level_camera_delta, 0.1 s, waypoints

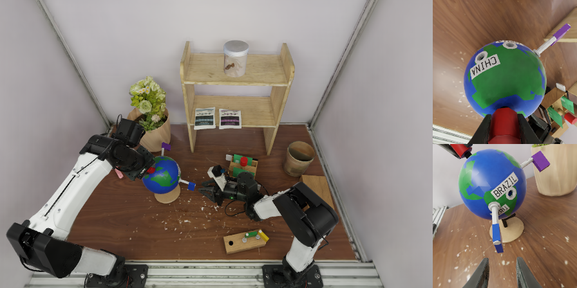R -53 767 413, -94 21 28, 33 25 91, 29. L -240 650 425, 18 92 34, 63 -37 68, 29. Camera 883, 0 77 64, 100 0 0

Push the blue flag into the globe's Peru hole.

R530505495471520488501 L500502500492460486484
